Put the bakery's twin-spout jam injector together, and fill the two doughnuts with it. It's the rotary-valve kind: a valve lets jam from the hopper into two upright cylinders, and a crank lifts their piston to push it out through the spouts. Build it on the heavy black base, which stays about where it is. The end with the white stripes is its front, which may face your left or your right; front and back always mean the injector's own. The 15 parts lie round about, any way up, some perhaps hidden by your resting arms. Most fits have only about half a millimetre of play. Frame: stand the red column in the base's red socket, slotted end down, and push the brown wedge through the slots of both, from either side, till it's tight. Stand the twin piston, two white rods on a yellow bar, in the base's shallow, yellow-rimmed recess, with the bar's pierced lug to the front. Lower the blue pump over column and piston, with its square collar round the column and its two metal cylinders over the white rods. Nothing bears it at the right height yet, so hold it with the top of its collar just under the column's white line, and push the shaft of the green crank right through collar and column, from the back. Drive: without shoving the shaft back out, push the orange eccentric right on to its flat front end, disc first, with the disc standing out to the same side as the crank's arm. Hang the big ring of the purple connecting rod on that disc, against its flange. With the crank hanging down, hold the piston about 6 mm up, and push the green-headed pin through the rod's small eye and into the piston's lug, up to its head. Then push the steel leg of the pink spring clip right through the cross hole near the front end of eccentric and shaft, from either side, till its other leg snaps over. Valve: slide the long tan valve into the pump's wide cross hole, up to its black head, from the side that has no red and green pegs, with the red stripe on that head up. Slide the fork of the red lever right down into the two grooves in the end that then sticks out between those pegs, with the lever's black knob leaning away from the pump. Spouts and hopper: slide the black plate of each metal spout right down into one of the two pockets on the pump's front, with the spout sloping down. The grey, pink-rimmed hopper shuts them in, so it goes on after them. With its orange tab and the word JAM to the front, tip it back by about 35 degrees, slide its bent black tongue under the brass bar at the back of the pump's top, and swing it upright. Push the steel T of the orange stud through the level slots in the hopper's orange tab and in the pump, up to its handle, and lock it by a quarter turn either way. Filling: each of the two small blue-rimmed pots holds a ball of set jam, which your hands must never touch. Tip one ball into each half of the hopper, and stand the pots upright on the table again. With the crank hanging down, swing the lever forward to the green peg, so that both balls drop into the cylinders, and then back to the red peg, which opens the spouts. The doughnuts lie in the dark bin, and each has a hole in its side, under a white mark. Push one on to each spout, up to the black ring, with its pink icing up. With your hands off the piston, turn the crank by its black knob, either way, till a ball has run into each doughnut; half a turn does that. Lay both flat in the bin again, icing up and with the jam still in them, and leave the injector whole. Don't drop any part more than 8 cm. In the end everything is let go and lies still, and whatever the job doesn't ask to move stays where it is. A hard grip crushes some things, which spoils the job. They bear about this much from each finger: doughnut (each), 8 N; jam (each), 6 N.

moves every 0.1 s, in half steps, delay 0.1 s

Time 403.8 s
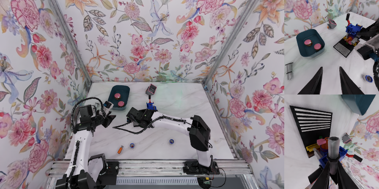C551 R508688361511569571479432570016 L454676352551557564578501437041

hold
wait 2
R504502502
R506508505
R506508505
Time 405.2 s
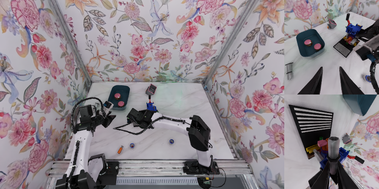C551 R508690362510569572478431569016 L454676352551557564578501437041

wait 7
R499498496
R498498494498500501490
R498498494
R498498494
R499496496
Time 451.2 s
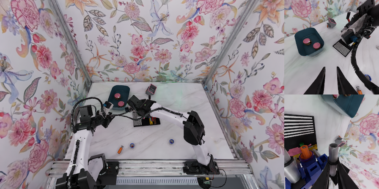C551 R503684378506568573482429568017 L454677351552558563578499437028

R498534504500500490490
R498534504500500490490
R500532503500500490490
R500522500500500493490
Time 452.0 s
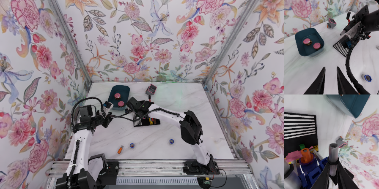C551 R503688378509568573478430568017 L454677351552558563578499437028

R500504500
R500510500
R500514500
R500516500
R498510501
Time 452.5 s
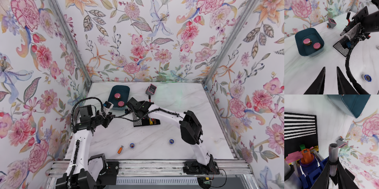C551 R503690378509568573478430568017 L454677351552558563578499437028

R498508501
R498506501
R500504500
R500506500
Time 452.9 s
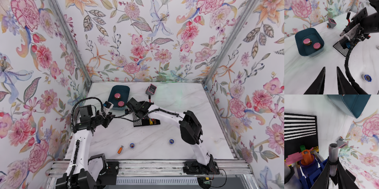C551 R503690378508568573479430568017 L454677351552558563578499437028

R500506500
R502504499
R502504499
hold
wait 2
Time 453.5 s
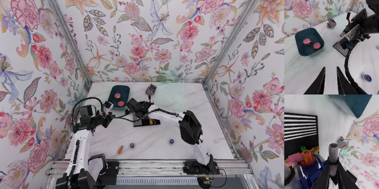C551 R503690378509568573478430568017 L454677351552558563578499437028

hold
R501504502498502501505
R504510505
R504510505
R504512505
R501514502
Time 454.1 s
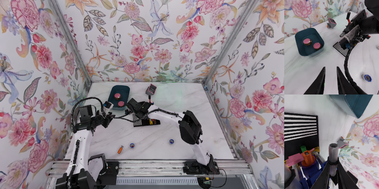C551 R503691378509568573478430568017 L454677351552558563578499437028

R501512502
R501510502
R501506502
R501504502
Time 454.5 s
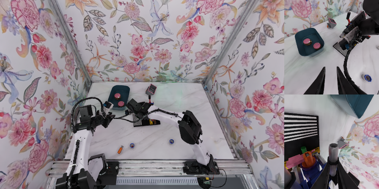C551 R503692378509568573478430568017 L454677351552558563578499437028

R501504502
R500504500
R497504500
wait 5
R500504500
R500510500
R501516502
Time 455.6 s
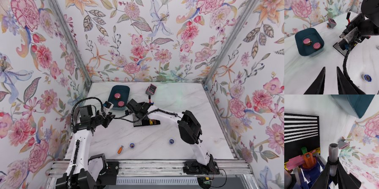C551 R503693378509568572479430569017 L454677351552558563578499437028

R501520502
R501520502501500502500
R501520502
R501514502
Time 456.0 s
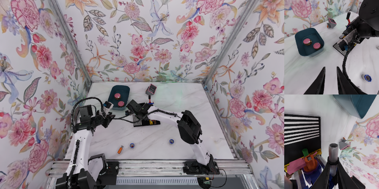C551 R503696378508569572479430569017 L454677351552557563578499437028

R501508502
R503506500
R503506500
R502506499
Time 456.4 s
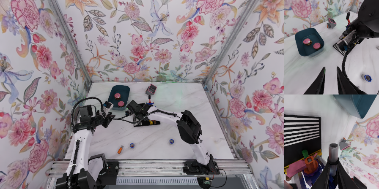C551 R503696378508568573480429568017 L454677351552557563578499437028

R502506499
R500504497
R500504497
R502504496
R502504499
R503504498
R503504498
R503504498
R500500497500500500514
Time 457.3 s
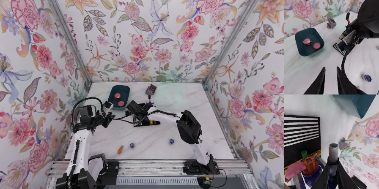C551 R503696379508567573480429567017 L454677351552557563578499437028

R496498495500498500513
R494490489501498502509
R492474489
R494464479
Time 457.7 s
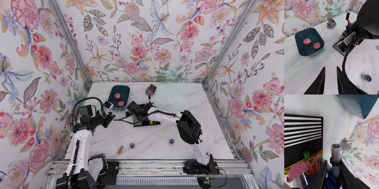C551 R504698378508569572479430569029 L454677351552557563578499437028

R494454469
R494444459
R492434450
R492438456
R496446465
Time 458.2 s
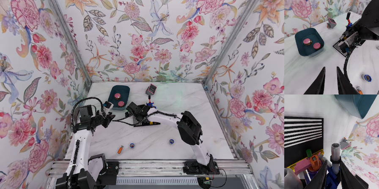C551 R503696373509569572479430569029 L454677351552557563578499437028

R499450483
R506450495
R508450497
R508450497
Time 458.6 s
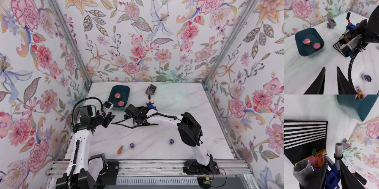C551 R502696371508569572479431569029 L454677351552557563578499437028

R506452498
R500462500
R492472506506502505500
R490484507505502504500
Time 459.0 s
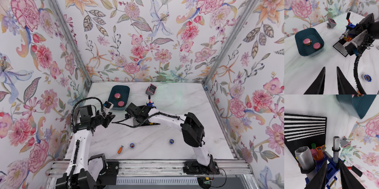C551 R503691370508569572479431569029 L454677351552557563578499437028

R492492506
R495498504
R498504504
R498508501
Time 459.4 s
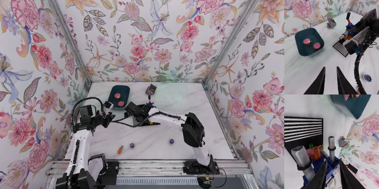C551 R503689371508568573480429568029 L454677351552557563578499437028

R498508501
R498508501
R498508501
R498508501
R498508501
R498508501
R498508501
R500496490
R499484478
R500472470498500501500
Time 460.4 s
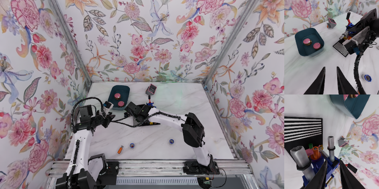C551 R502689370508568573480429568029 L454677351552557563578499437028

R500460467500502503500
R508450481498510511500
R514438495500516520500
R518432511499522528540
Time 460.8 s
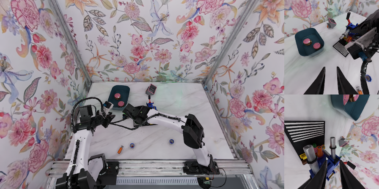C551 R500685367507568573484429568029 L454677351552557563578499437028

R522434516497524532540
R524432522496526538537
R529432525496528541517
R531432527496530544509
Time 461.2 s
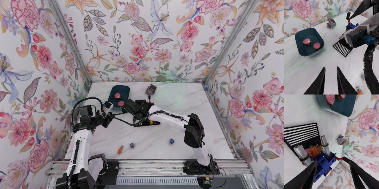C551 R502679371506569572503427569085 L454677351552557563578499437028

R531428527495532546500
R533428527496532548500
R537432529496534548500
R540440530495534546500
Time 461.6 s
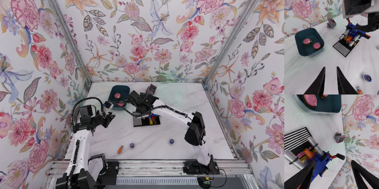C551 R505671377505570571529431566085 L454677351552557563578499437028

R541438531495534546500
R541444534495534546500
R541452534495534546500
R542464536494534545500
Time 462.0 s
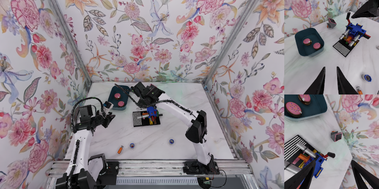C551 R511664385504570571555439557085 L454677351552557563578499437028

R541472537496534544500
R539480541496534544500
R538488544497534542500
R536496548497534542500
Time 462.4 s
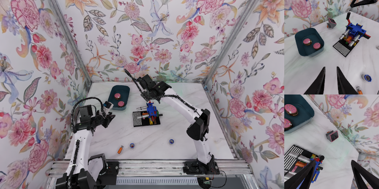C551 R518659392503570571576452544085 L454677351552557563578499437028

R534506552497536542500
R529512558498536544500
R527516562500536543500
R524522565501534544500
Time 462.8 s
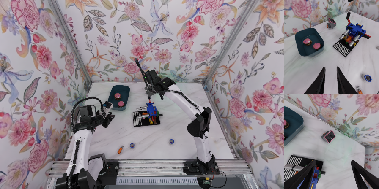C551 R526660401505571570590466527085 L454677351552557563578499437028

R521524564504534545500
R517530565505534546500
R514538567507534545500
R508554567507534545500
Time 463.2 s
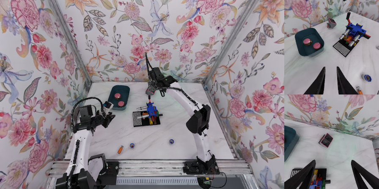C551 R531664410505570571598484508085 L454677351552557563578499437028

R504566568505534546500
R497578562505534546500
R492582562506532548500
R490560543505522536500
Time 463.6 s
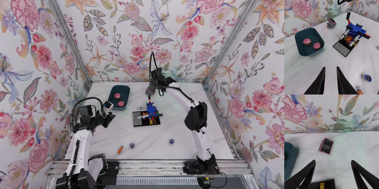C551 R532675419506569572599503490085 L454677351552557563578499437028

R485560539508520537500
R479562539509520538500
R483556533508518534500
R480564530507516532500
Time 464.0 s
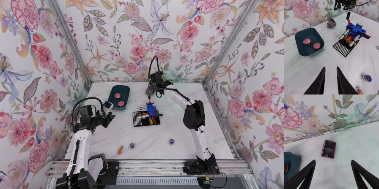C551 R530684424504568574596518479085 L454677351552557563578499437028

R480562523506514531500
R480554520506512528500
R481548517507510525500
R485534514505506519500
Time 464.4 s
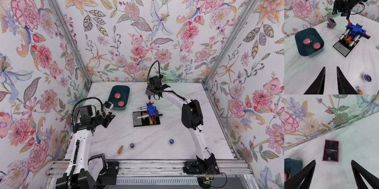C551 R528692426502566575591529472085 L454677351552557563578499437028

R487530510502504516500
R488528507503502513500
R488530504501502512500
R488536501500502510500
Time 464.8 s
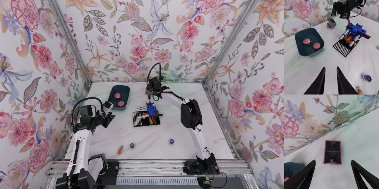C551 R528694427501564577588535469085 L454677351552557563578499437028

R487536500500500510500
R487536500500500510500
R484534499499500508500
R486528501499498508500
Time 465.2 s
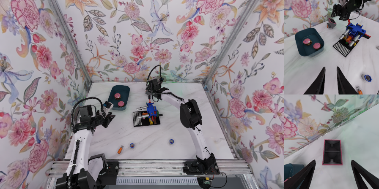C551 R527697428501564577586539467085 L454677351552557563578499437028

R489522498499498506500
R490516497
R492516496
R492516496
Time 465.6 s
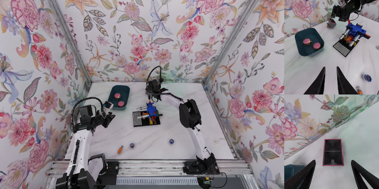C551 R526698428500563578585541467085 L454677351552557563578499437028

R495516496
R495512496
R496510498
R497506500
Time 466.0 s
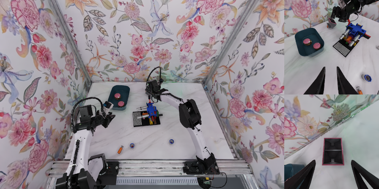C551 R526699428499564577585541467085 L454677351552557563578499437028

R497504500
hold
hold
hold
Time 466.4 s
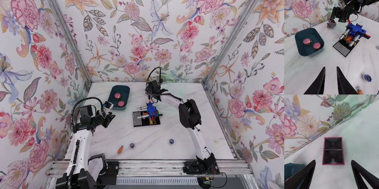C551 R525700428498564577585541468085 L454677351552557563578499437028

hold
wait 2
R505514516
R509524531
R508522534
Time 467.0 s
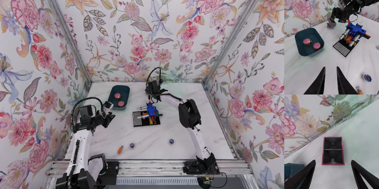C551 R525703428498565576585541468085 L454677351552557563578499437028

R504514535502498499500
R509496538
R508486540
R508490534
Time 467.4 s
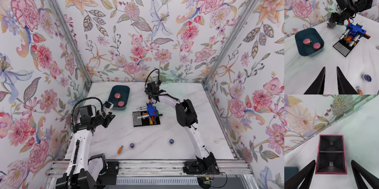C551 R524707432498565576586540468085 L454677351552557563578499437028

R509494526
R509498521
R509498521
R510498523
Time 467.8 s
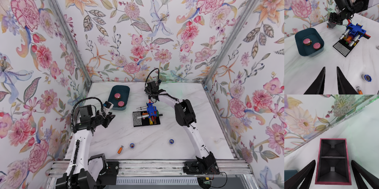C551 R524709435497564576586541469085 L454677351552557563578499437028

R511498522
R512494516
R513490513
R512486509
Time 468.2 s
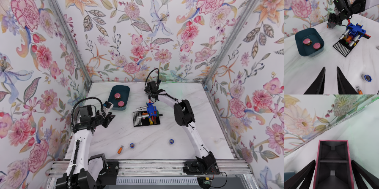C551 R524711436498565576586540469085 L454677351552557563578499437028

R510484510
R512486509
R512486509
R510488507
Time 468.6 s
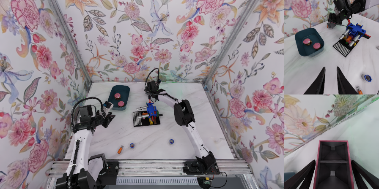C551 R524710437498564576586540469085 L454677351552557563578499437028

R506492505
R501496502
hold
hold
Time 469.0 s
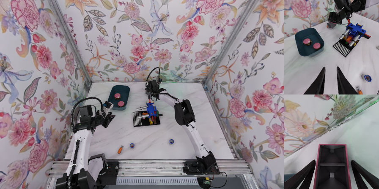C551 R526709438498564577586540468085 L454677351552557563578499437028

hold
hold
R493498498498498501460
R492498496498498501460
R494486495500498500460
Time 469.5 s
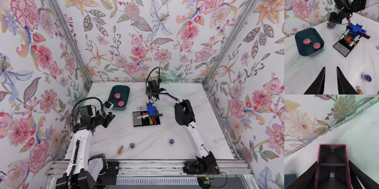C551 R525709437498565576586540468066 L454677351552557563578499437028

R496476495500500500460
R499458488500500500460
R501442482501500502460
R499442486
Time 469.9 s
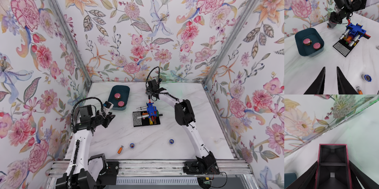C551 R526709437498566575586539468066 L454677351552557563578499437028

R499444486
R497444490
R496444491505500504490
R497446492505500504490
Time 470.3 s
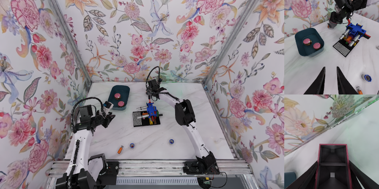C551 R526708436499567574587538467066 L454677351552557563578499437028

R496446491505500504490
R495448496508500504490
R494452502509500506490
R496466505508502504490
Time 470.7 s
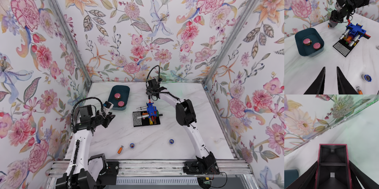C551 R526703435498566575587538468066 L454677351552557563578499437028

R499488506505502504490
R501502504
R501506504
R501504504
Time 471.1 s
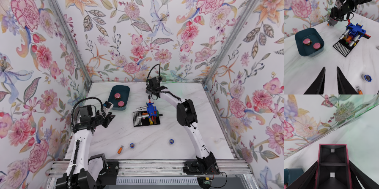C551 R525701435497565576586540469066 L454677351552557563578499437028

R501502504
R501502504
R502504503
R503506500
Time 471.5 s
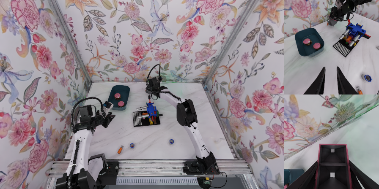C551 R525701435497565576586541469066 L454677351552557563578499437028

R503506500
R503506500
R503506500
R503506500
R504476509507502500490 L512504509507508502500
R505448519517504499490 L521508517514514505500
R504428525522504499490 L526510521518518507500
R498404524527504502490 L530514520522520509500
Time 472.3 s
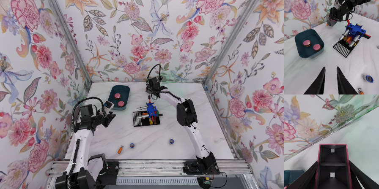C551 R526699436498562578585541469066 L456678353554556563575502434028

R494380522530502503490 L531512521524520509500
R489364518534502505490 L533510523527522509500
R482350509533500507490 L535508523529522508500
R474338502534498509490 L536506521529522508500
